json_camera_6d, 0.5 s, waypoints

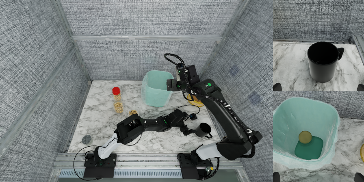R 237 -49 693, -7 -18 98, 99 -9 6, 92. L 381 226 760, 95 16 26, 4 77 -63, 93. Camera 876, 0 -64 -77
{"right": {"position": [0.237, -0.049, 0.693], "rotation": [-0.076, -0.979, -0.190, 0.995, -0.088, 0.055], "gripper": 0.092}, "left": {"position": [0.381, 0.226, 0.760], "rotation": [0.301, -0.613, -0.730, 0.041, 0.774, -0.632], "gripper": 0.093}}

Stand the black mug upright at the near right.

{"done": true}
